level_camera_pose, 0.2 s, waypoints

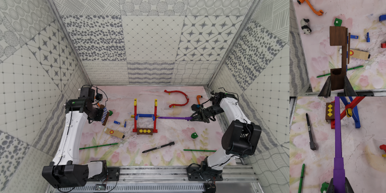R 309 708 400, -69 72 1, 3 1 100, 16. L -279 640 377, -7 93 35, 98 13 -16, 21. Camera 881, 0 77 64, 100 0 0
R577677350431572501503501600016 L430660344493593535598513484021

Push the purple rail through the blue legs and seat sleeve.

R576678349430572498504506600000 L452651347503593537576522439000
